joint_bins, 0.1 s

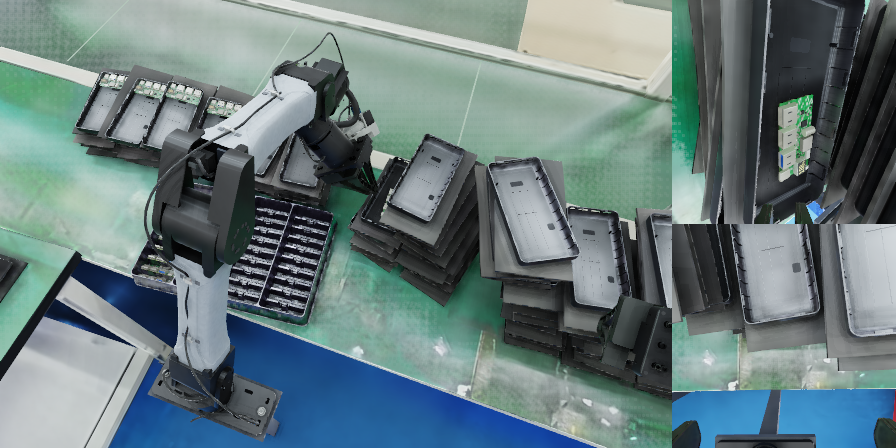R joints -21 64 92 -93 -10 -19, 191 -275 305, 45 0 -89, 0 -100 0, 92. L joints -4 117 100 -69 41 -6, 395 92 136, 0 -65 -76, 1 -76 65, 13. Camera -32 6 758, 47 16 -87, 34 -94 0

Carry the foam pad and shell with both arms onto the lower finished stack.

128 128 128 128 128 128 255 132 113 100 154 136 115 35
